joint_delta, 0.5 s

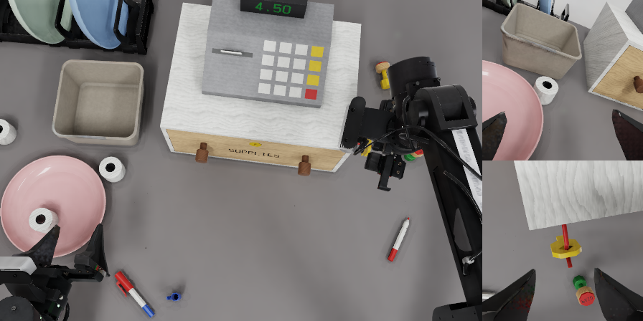R joints 9 113 111 -75 -1 -68, 423 -236 143, 15 0 -99, 97 -20 15, 49. L joints -5 13 9 -14 5 -24, 242 270 127, 93 -13 -35, 2 -92 40, 86. Camera 160 5 907, 28 0 -96, 6 -100 2

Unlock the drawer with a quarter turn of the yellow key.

R507589630409500435501
